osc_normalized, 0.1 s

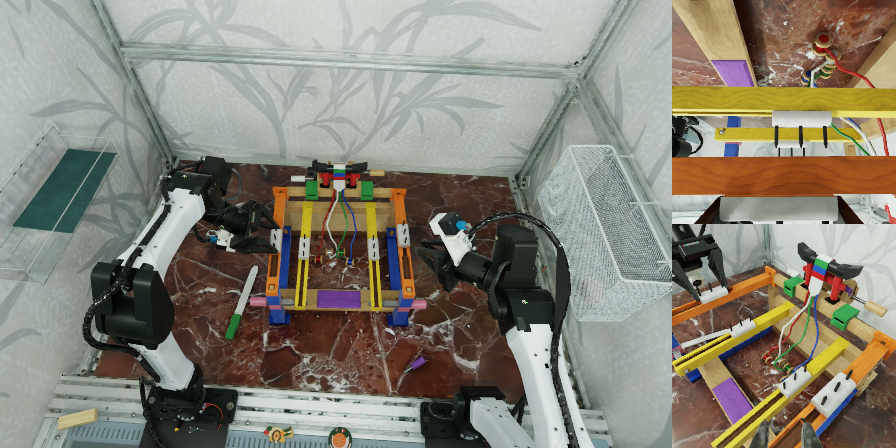R 264 -175 296, 59 72 -37, 78 -63 0, 17. L 326 145 205, 4 -71 -70, 100 6 0, 57. Camera -155 -23 967, 57 3 -82, 6 -100 0

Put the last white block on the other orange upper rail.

[0.000, 0.000, 0.000, 0.000, 0.000, 0.000, 0.64, 0.014, 0.002, -0.003, 0.000, 0.000, 0.000, -0.19]
